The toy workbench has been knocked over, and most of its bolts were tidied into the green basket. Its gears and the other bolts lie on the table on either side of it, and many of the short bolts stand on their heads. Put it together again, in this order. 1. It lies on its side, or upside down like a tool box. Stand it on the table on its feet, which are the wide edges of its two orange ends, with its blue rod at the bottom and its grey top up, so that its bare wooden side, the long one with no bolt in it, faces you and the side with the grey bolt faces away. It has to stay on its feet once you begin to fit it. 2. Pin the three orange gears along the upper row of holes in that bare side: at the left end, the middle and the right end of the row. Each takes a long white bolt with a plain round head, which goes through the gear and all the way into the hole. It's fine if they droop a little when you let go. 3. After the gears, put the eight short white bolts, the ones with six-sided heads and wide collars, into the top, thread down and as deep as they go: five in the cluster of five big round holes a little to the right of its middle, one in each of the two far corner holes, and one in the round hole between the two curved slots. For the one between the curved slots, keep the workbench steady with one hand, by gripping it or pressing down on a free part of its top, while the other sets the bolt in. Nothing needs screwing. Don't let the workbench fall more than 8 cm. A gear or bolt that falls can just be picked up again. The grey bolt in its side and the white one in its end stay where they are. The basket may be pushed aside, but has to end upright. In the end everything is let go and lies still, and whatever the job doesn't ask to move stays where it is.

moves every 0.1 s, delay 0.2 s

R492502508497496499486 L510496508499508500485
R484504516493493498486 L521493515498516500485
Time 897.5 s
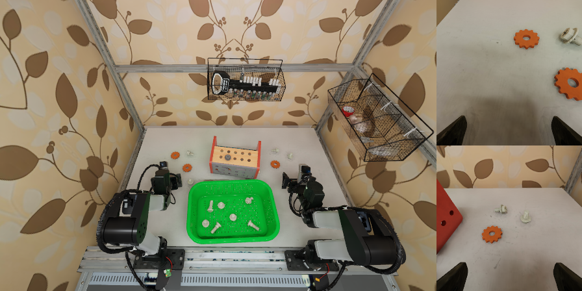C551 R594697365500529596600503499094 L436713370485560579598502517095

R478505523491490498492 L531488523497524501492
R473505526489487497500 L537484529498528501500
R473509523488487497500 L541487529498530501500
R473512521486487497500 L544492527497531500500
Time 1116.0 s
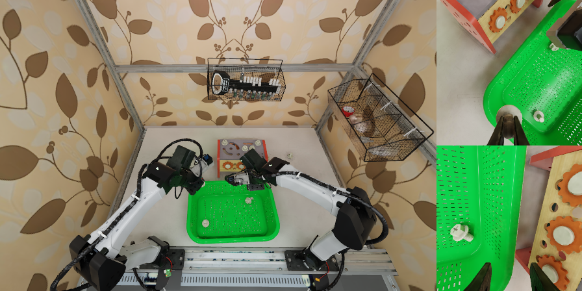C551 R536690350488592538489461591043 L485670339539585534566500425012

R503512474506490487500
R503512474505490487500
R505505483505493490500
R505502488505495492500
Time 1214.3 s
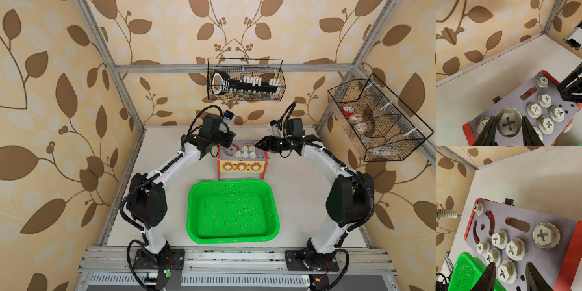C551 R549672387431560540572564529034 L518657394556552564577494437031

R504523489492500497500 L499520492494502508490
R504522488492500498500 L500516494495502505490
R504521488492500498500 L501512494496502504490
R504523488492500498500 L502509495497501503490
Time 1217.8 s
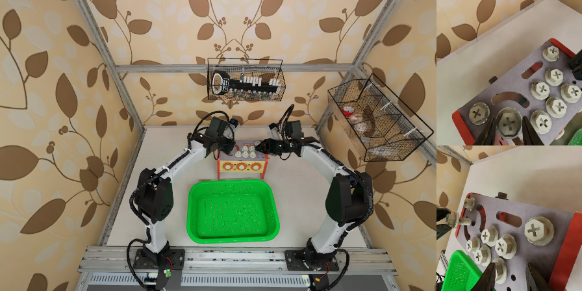C551 R550676387432562539573563528034 L518670391549568555575500433031

R505527485489501496500 L499502499
R505527485489501497500 L500501500
R505527485489501497500
R505527485489501497500
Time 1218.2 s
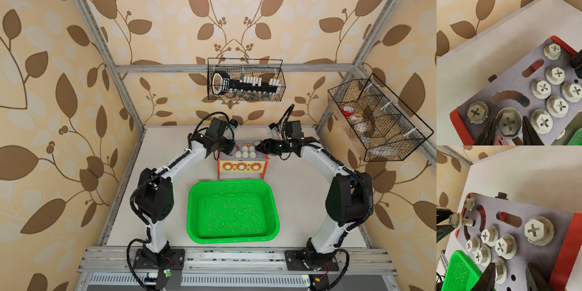C551 R550676387432562539573563528034 L518671390549569554575499434031

R506528486489502496500
R506528486489502496500
R506528486489502496500
R505527485489501496500
R505527485489501497500
R505527485489501497500
R505527485489502496500
R506528486489502496500
R506527485489502496500
R505527485489501497500
R505527485489501497500
R505527485489501496500
R506528486489502496500
R506527486489502496500 L498499502
R505527485489501496500 L497499504
R505527485489501496500 L497501503
R505527485489501497500 L498503502
R505527485489501496500 L499506502
R505527485489501496500 L499509501
R506528486489502496500 L498510500
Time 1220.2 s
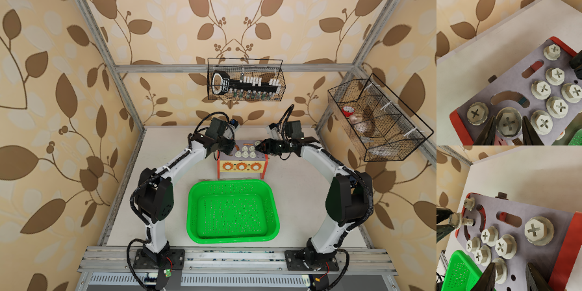C551 R550676387432562539573563528034 L519670391549568554575499434031

R505527485489502496500 L497511499
R505527485489501496500 L497511499
R505527485488501497500 L497510499
R505527485488501497500 L497510499
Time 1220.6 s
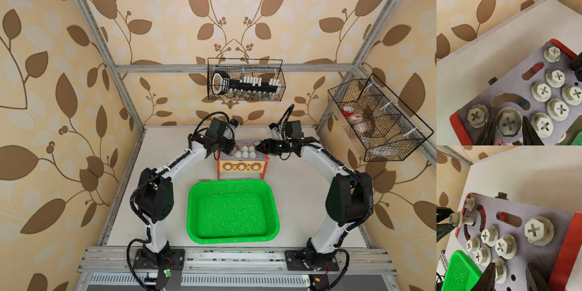C551 R550676387432562539573563528034 L519670391549567555575499434031

R505527485489501496500 L497510499
R506527486489502496500 L497509499
R506528486489502496500 L498506499
R505527485489502496500 L498505499
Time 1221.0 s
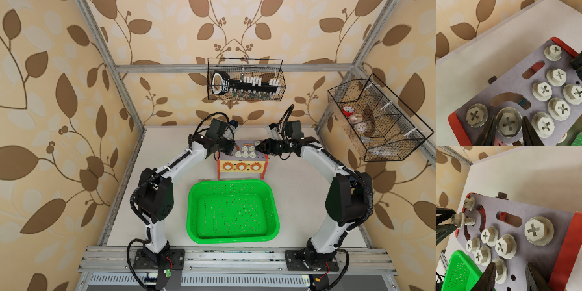C551 R550676387432562539573563528034 L519671391549567555575499434031

R505527485488501496500 L498505499
R505527485488501497500 L498505499
R505527485488501497500 L498505498
R505527485489501496500 L498505499
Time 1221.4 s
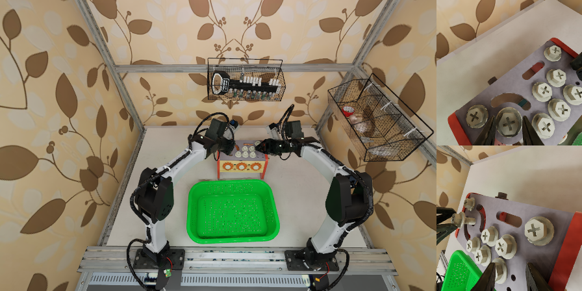C551 R550676387432562539573563528034 L519671391550567555574499433031

R506528486489502496500 L498505499
R506527486489502496500 L498505498
R505527485488502496500 L498505498
R505527485488501496500 L498505499
R505527485489501497500 L498505499
R505527485489501497500 L498505499
R505527485488501496500 L498505499
R506528486488502496500 L498505499
R506527486489502496500 L498504499
R506527485489502496500 L498504499
R505527485488501496500 L498504499
R505527485488501497500 L498504499
R505527485488501497500 L498501499
R505527485489502496500 L498498499
R506528486489502496500 L498495498
R506527486489502496500 L497493497
R505527485488501497500 L497493497
R505527485488501497500 L497493497
R505527485489501496500 L497494497
R506527486489502496500 L498496498
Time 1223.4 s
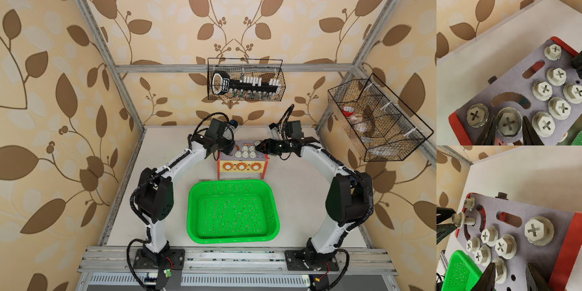C551 R550676387432562539573563528034 L519671391550568554574499433031

R506528486489502496500 L498496498
R506527485488502496500 L498496498
R505527485488501496500 L498496498
R505527485489501497500 L498496498
R505527485489501497500 L498496498
R505527485488502496500 L498496498
R506528486489502496500 L498496498
R506527486489502496500 L499496498
R505527485488501496500 L501494500
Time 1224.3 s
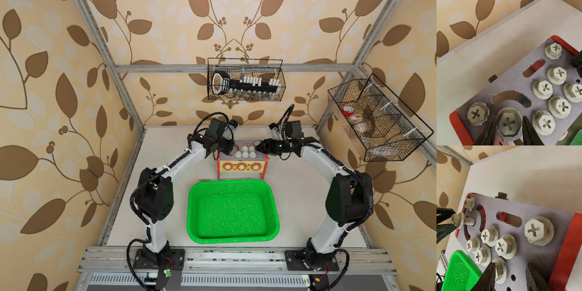C551 R550676387432562539573563528034 L518672391549569554574499433031

R505527485488502496500 L502491502
R506527485488502496500 L502491502
R506527485488502496500 L502492502
R505527485488502496500 L502492502
R505527485488502496500 L502492502
R506527485488502496500 L502492502
R505527485488501496500 L502492502
R505527485488501496500 L502492502
R506527485488502496500 L502492502
R505527485489502496500 L502492502
R505527485488502496500 L502493502
R506527485488502496500 L502493502
R506527485488502496500 L502493502
R505527485488502496500 L502493502
R505527485488502496500 L502493502
R505527485488502496500 L502493502
R506527485488502496500 L503498502
R506527485488502496500 L505503501
R505527485488502496500 L505507501
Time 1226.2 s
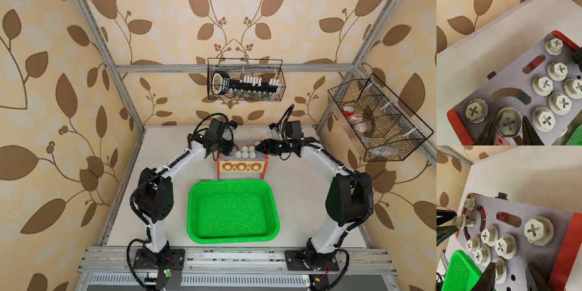C551 R549676387431562539572563529034 L517673390548570553574499433031

R505527485488502496500 L504511500
R506527485488502496500 L503513500
R506527485488502496500 L502514500
R506527485488502496500 L502515500
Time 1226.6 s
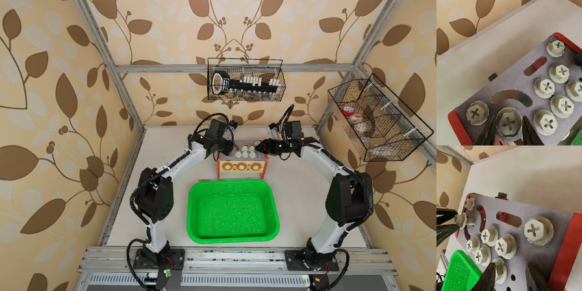C551 R549676387431562539572563529034 L518673391548569554575499434031

R505527485488501496500 L502515500
R505527485488502496500 L502512500
R505527485488502496500 L502509500
R505527485488502496500 L502508500
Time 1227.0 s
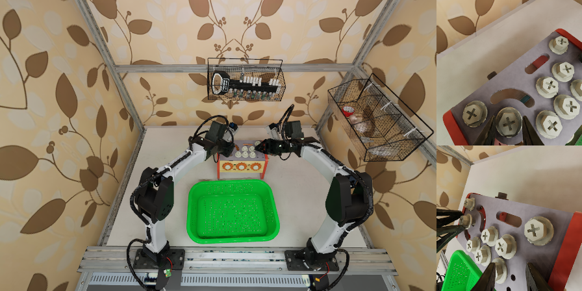C551 R549676387431562539572563529034 L518676391548569554575500434031

R506527485488502496500 L502507500
R506527485488502496500 L502507500
R506527485488502496500 L502507500
R505527485488502496500 L502506500
R505527485488502496500 L501505500
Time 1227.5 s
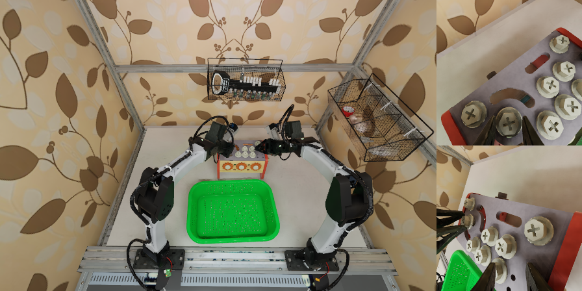C551 R549676387431562539572563529034 L518676391548569554575500434031

R506527485488502496500 L501504500
R505527485488502496500 L501503500
R505527485488501496500 L501503500
R505527485488501496500 L501503500
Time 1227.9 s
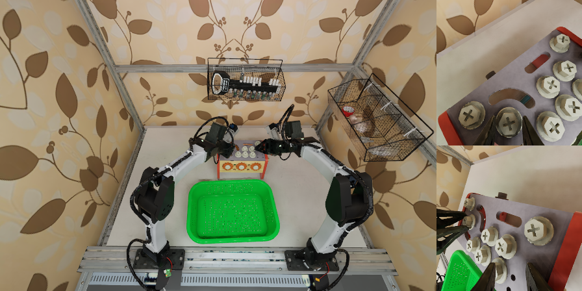C551 R549676387431562539572563529034 L518677391549568555575500434031

R505527485488502496500 L500503500
R506527485488502496500 L500502500
R506527485488502496500 L501502500
R505527485488502496500 L500502500
R506527485488502496500 L500502500
R506527485488502496500 L500502500
R505527485488501496500 L500502500
R505527485488502496500 L500502500
R505527485488502496500 L501502500
R506527485488502496500 L501502500
R506527485488502496500 L501502500
R505527485488502496500
R506527485488502496500
R506527485488502496506 L500502500500500500514
R505527485488502496506 L500502500500500500513
R506528486488502496500 L500502500500500500512
R507529486488502495500 L500503498
R507529486488502495500 L499504498
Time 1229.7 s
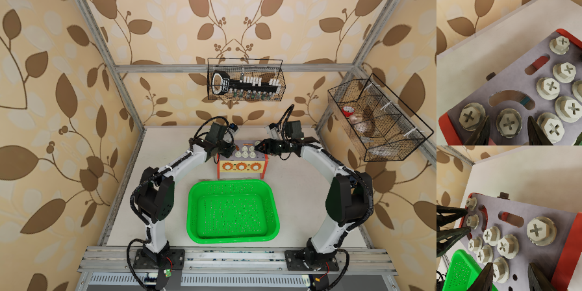C551 R549676387431561538572563529039 L518676391549567555575500434043

R507529486488502495500 L499504498
R507529486488502495500 L499504498
R507529486488502495500 L499503498
R507529486488502495500 L495488496
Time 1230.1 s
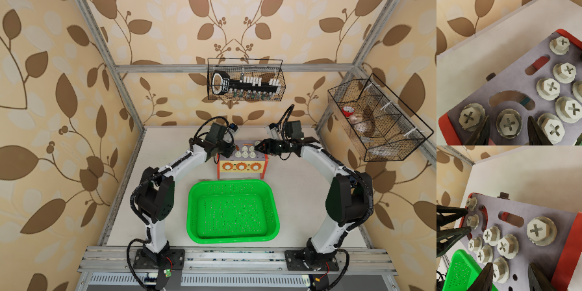C551 R549676387431561538572563529039 L518677391549567555575500434043

R507529486488502495500 L492472494500499500500
R507529486488502495500 L492472494
R507529486488502495500 L486466484505498497500
R507529486488502495500 L479464474508498494500
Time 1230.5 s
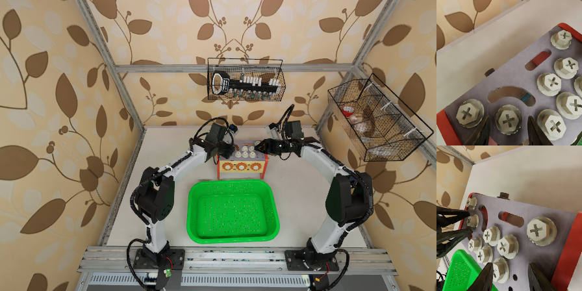C551 R549676387431561538572563529039 L518678390548570553575499434043

R504514490492501497500 L474466467510497493500
R502499494497500499500 L477463472513497491500
R500488497500500501500 L481465481514496491500
R506477492505500498500 L479471480514496491500
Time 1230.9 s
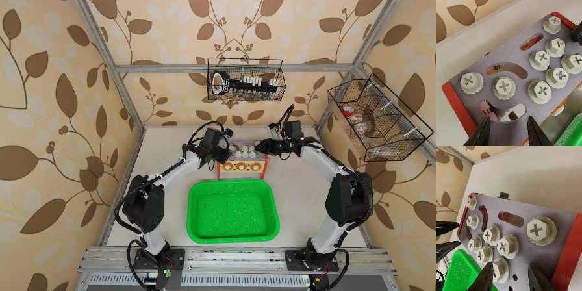C551 R549676387431561538572563529039 L512676381549568554576498435043

R511465486510500496500 L475473476514495491500
R511465486510500497500 L480474483512496492500
R513467480517499495500 L480469484514495492500
R515477474521498494500 L478469483515494491500
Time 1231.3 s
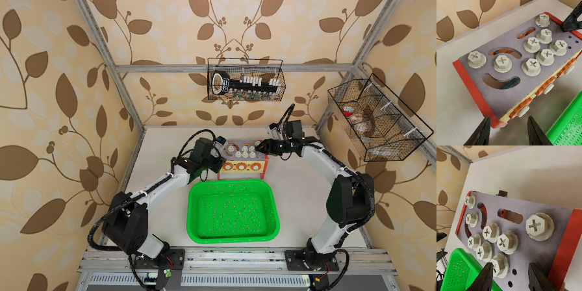C551 R550674385433563539574561530040 L505674371551562560577498436043

R513486479518498495500 L480477485512495493500
R515481483522498494500 L478475481512495492500
R516477487527498493500 L478473481514495491500
R514479488523498494500 L480479484511495493500
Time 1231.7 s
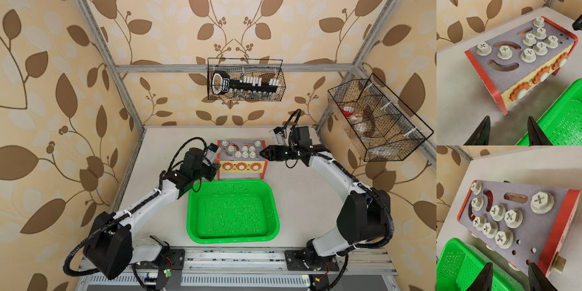C551 R554672376436562545577552537040 L500672364552554566579499438043

R515476486526498493500 L487478493509496495500
R516475486529499491500 L495478504508497496500
R519480480529499490500 L496485505506498497500
R518477482528500490500 L496487504505498498500
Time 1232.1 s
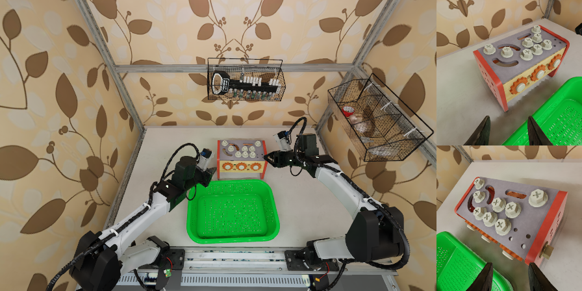C551 R558671370440559554579539547040 L495669358553547570580499440043

R515475488526500492500 L496488504504498498500
R510478495520500495500 L497489502504498498500
R509481497517500496500 L497490502503499499500
R508483497515500496500 L498492501
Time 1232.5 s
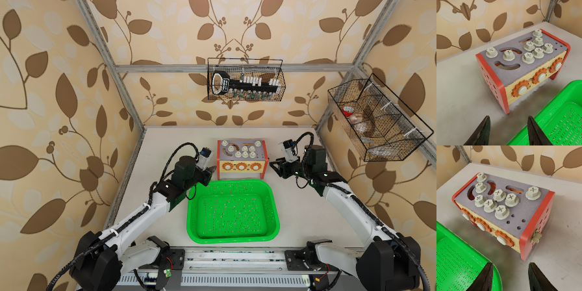C551 R562670363445553564582521553040 L495668359553545572581500441043

R508484495515500496500 L499496500
R507482494515500497500 L500498500
R507482495514501497500
R507483495514501497500
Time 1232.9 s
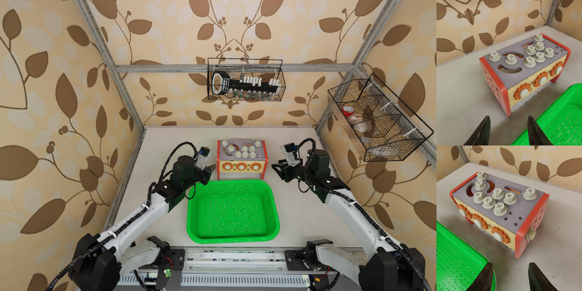C551 R564669360447551568582512555040 L494666359553543573581500442043

R507483495513501498500
R505484497512500499500
R504484500510500500500
R502484502508500500500
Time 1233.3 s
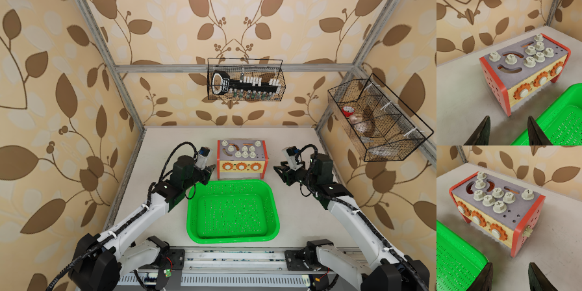C551 R566669358449548571583505556040 L494666359553543573581500442043

R501485502508500501500
R501485502507500501500
R501485502507500501500
R501486502506500501500
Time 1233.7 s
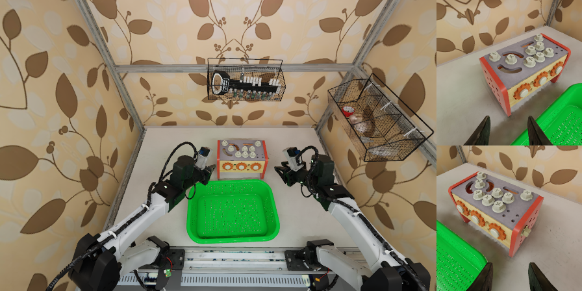C551 R567668358450547572583503556040 L494666359553543573581500442043

R500490501505500501500
R499494500
R499498500
hold
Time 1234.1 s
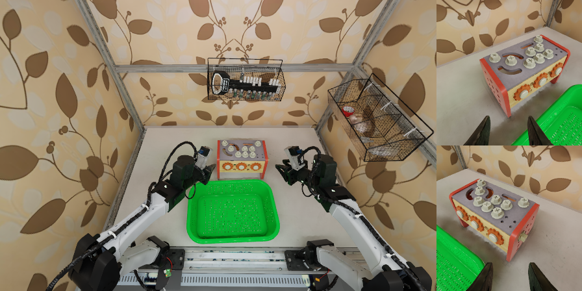C551 R567665358450543575583500556040 L494665359553542574581500442043

R499502499
R499503499
R499502499
hold
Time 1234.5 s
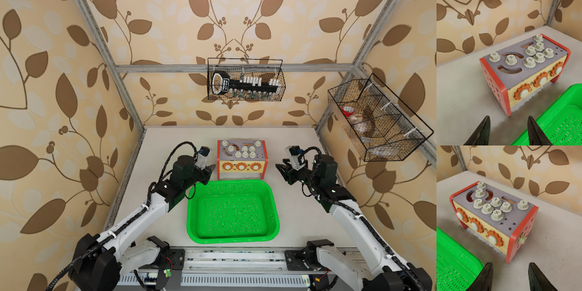C551 R567664359450542576583500556040 L494666359553543573581500442043

hold
hold
hold
hold
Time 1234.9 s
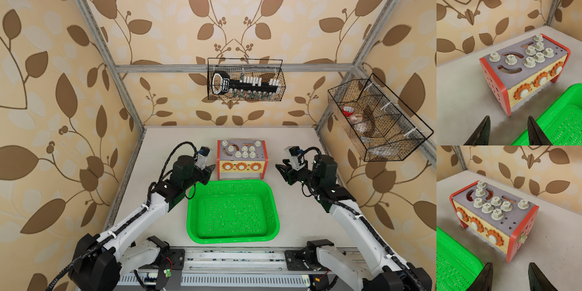C551 R567665358450542575583500556040 L494666359553543573581500442043

hold
hold
hold
hold
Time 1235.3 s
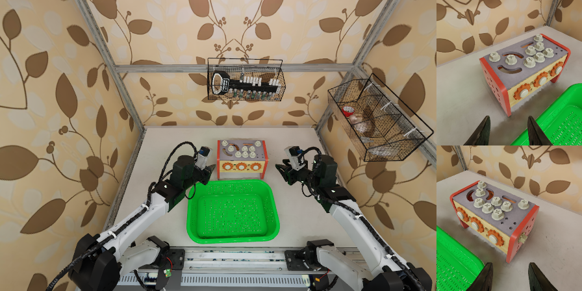C551 R567665358449542575583500556040 L494666359553543573581500442043

hold
hold
hold
hold
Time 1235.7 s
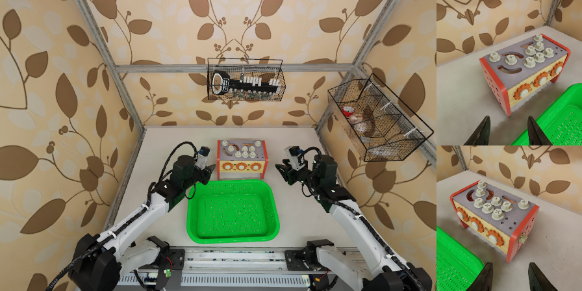C551 R567665358449542575583500556040 L494666359553543573581500442043

done
